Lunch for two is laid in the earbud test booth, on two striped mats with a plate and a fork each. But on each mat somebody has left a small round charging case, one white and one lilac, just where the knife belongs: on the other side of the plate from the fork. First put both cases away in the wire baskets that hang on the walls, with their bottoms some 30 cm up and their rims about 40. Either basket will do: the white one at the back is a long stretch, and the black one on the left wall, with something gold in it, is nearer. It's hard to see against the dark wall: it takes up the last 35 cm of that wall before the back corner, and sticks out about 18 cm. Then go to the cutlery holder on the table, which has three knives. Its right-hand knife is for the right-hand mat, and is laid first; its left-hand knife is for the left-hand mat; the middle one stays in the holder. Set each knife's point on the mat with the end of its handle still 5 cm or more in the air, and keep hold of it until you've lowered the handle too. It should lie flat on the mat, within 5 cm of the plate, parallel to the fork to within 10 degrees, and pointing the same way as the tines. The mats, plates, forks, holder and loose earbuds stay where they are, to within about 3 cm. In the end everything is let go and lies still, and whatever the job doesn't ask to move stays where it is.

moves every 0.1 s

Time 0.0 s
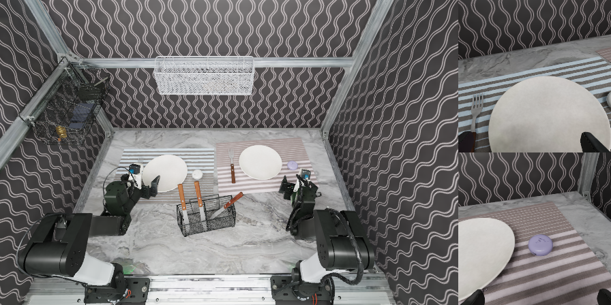C552 R570702375517527595598503481091 L418697379519528594597506478090

R501500503498499500481 L502500501499501501482
R502500507495498500481 L505501501498503502482
R504499516489496500490 L509500503496505503490
R507494525486495500500 L512497505496506505500
R508492531482493500500 L520494509494510507500
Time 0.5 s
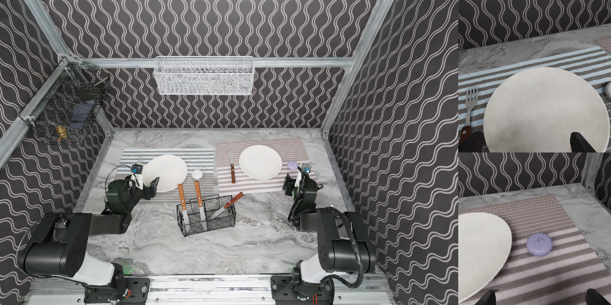C552 R572702381515536592599502483073 L420700379521535591597507475073

R506500529476491500500 L526493510492514510500
R505509526472489500500 L530495510489517511500
R505517523468489500500 L532498508486518512500
R505523520466489501500 L533503505484518513500
R504521518466489501500 L533507502482519514500
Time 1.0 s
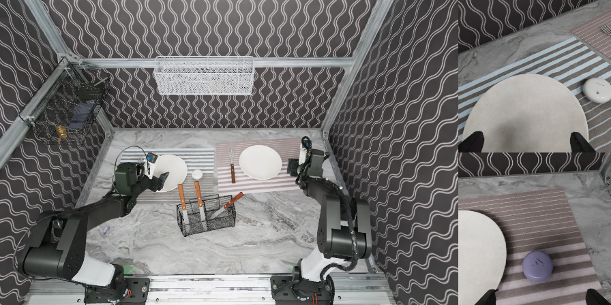C552 R575699396507560580600498493073 L431696385532548581589514456073

R504520515468489501500 L532513501481519514500
R504520512470490502500 L530517499479519514500
R502526502476492502500 L530518498479518514500
R500531494482494502500 L530515498480519514500
R498525488488496502500 L530513497480519514500
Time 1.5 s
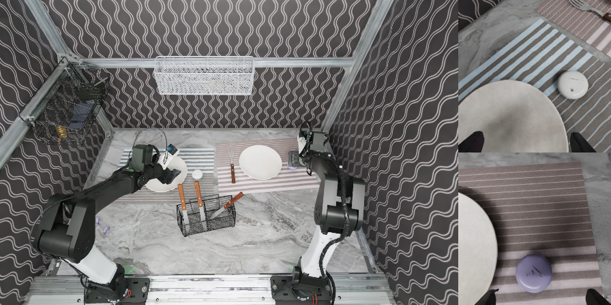C552 R577706402500579561600498503073 L443698389538569561574516435073

R499514492493498501500 L529513496480519514500
R500504497497499501500 L528513495480519514500
L527513493479519514500
L526514492479518514500
L524513491479517513500
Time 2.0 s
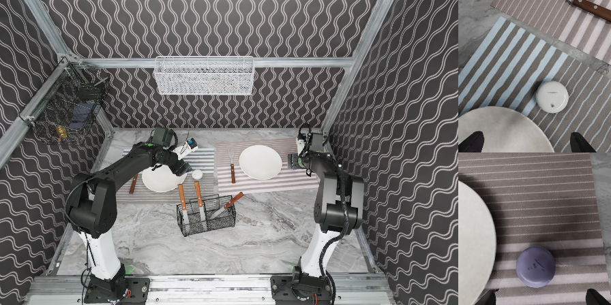C552 R577708401499581558600498504073 L456700394538584538555513418073

L515512487483513511500
L510513485484511510500
L506514485485510509500
R501498501 L508512490487509509500
R500498501 L505511490489507507500
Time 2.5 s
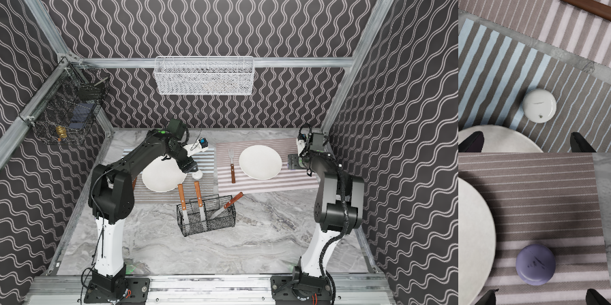C552 R577708401498582557600499504073 L462702395534591522544506410073

L501512487491505506500
L498512488493504504500
L499512491495503503500
L500514493495503503500
L500515494495502503500
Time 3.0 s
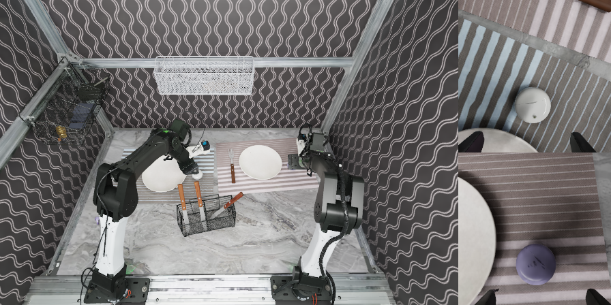C552 R577708401498582557600499504073 L463705393532593517541503409073

L501513494496502502500
L501509494497502502500
L500506494497502502500
L500506495497502502500
L500506495497501501500
L500506495497501501500
L500505495497501501500
L500505495497501501500
L500505495497501501500
L500505495497501501500
L500506495497501501500
L500505495497501501500
L500505495497501501500
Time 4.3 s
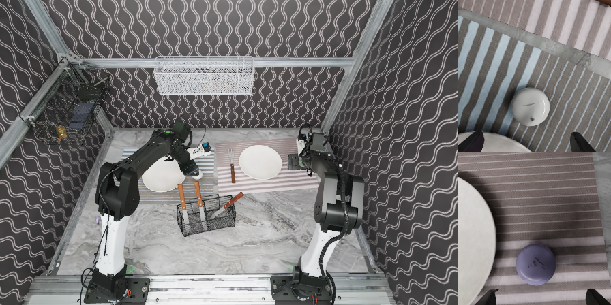C552 R577708401498582557600499504073 L463707393531594516540502409073

L500503495
L500502496
L500502496
L500502496
L501502497
L501502497
L501502497
L501501497
L500501497
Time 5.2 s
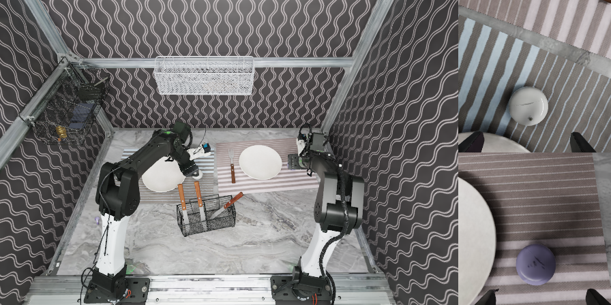C552 R577708401498582557600499504073 L463708392530594514540501408073

L501500497
L501499498
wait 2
R499505503 L501505500
R499511505 L502511501
R498517507 L503517503
R498523508 L504520504
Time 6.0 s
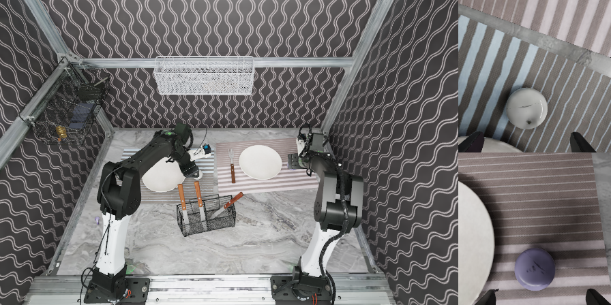C552 R577710402498582558600499504073 L463710393530594513540500408073

R498526507 L504521504
R497525506 L503521503
R497519504 L502517501
R496518503 L502517500
R497518502 L502516499
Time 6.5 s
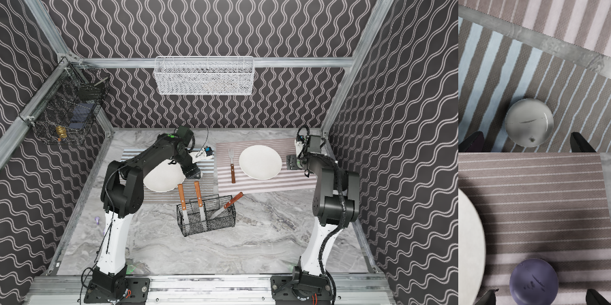C552 R577715405498581559600499505073 L464715394530594514539501408073

R497520501 L502516499
R497519499 L501514498
R497518499 L500513499
R497518499 L500513499
R497520499 L501515499
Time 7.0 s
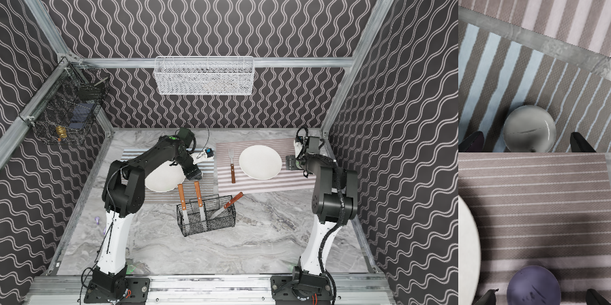C552 R577718406498581559600499505073 L465718395531594514539501408073

R497520499 L500516498
R497517497 L500514497
R497514497 L500510497
R497512497 L500507497
R497512496 L499507497
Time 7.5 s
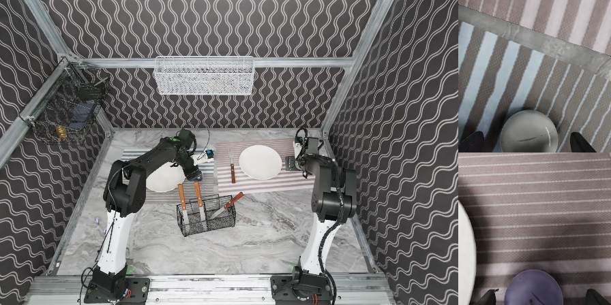C552 R577719407498581559600499505073 L465720395531594514539501408073

R497513496 L499507497
R498513495 L499507497
R498513495 L499507497
R497513495 L499507497
R497513495 L499507497
R497513495 L499507497
R498513495 L499507497
R498513495 L499506497
R498512495 L499504498
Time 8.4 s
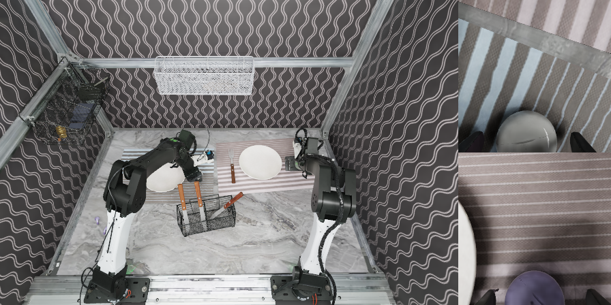C552 R577720407498581559600499505073 L465721394530594514539501408073

R498511495 L500502499
R498510495
R498510495
R499510495
R499510495
R499510495
R499511495
R499511495
R499510495
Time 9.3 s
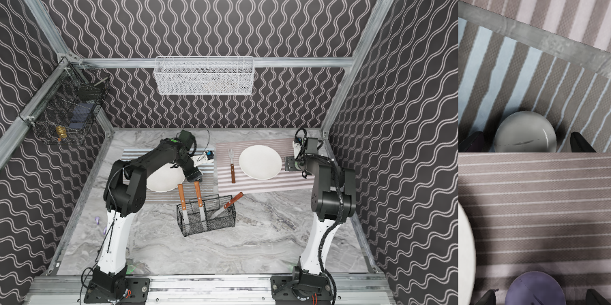C552 R577720407498581559600499504073 L465721394530594513539500408073

R499509495
R499508495
R499508495
R499505497
R500503498
